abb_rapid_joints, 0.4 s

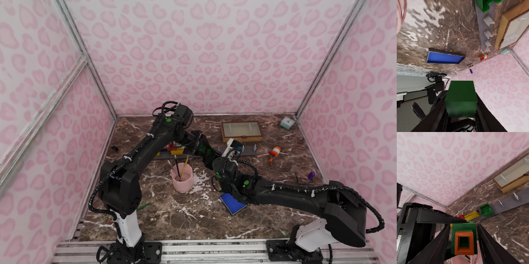R joints 59 87 53 14 42 60, 320 0 228, 93 24 -27, -2 -71 -71, 50. L joints -26 105 97 -59 40 -96, 326 23 218, -2 -71 -71, 88 -34 32, 40. Camera -117 58 883, 63 0 -77, -1 -100 -1
T_ROB_R: MoveAbsJ [58.9,87.3,52.5,14.3,42.4,60.3], vmax, fine, tool0;
T_ROB_R: g_MoveTo 50.2;
T_ROB_L: MoveAbsJ [-25.7,105.5,96.7,-58.8,40.2,-96.4], vmax, fine, tool0;
T_ROB_L: g_MoveTo 39.9;

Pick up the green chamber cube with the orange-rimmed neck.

T_ROB_R: MoveAbsJ [58.7,87.6,52.7,14.5,42.3,60.3], vmax, fine, tool0;
T_ROB_R: g_MoveTo 47.4;
T_ROB_L: MoveAbsJ [-25.8,105.3,96.9,-59.1,40.3,-95.8], vmax, fine, tool0;
T_ROB_L: g_MoveTo 25.7;
